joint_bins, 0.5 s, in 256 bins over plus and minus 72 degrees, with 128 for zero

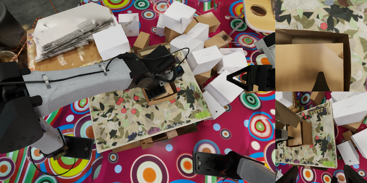R joints -12 74 71 -69 -33 -20, 275 -276 217, 35 48 -80, 30 -87 -39, 79. L joints -51 108 79 -38 5 12, 264 -40 87, 18 -36 -92, -90 -44 0, 0. Camera 52 12 613, 34 5 -94, 11 -99 -2

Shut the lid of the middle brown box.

128 128 128 128 128 128 223 128 128 130 126 128 128 0
